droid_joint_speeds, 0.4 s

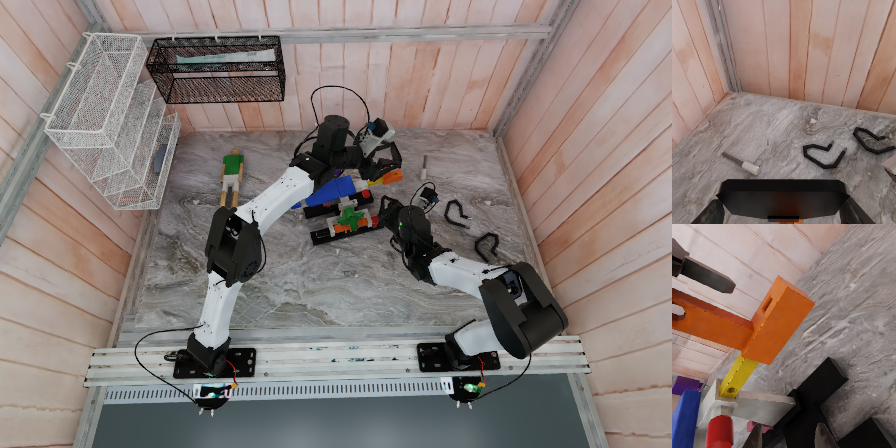R joints 28 81 30 32 14 58, 378 -150 143, 92 22 -32, -11 -64 -76, 29. L joints -36 127 115 -6 36 13, 449 -152 252, 26 -93 -27, -96 -26 -2, 64. Camera -148 -5 966, 49 0 -87, -2 -100 -1

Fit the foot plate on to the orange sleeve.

[-0.01, -0.01, 0.00, 0.00, -0.03, -0.01, 0.68, -0.02, 0.05, -0.05, 0.07, 0.00, 0.02, 0.76]
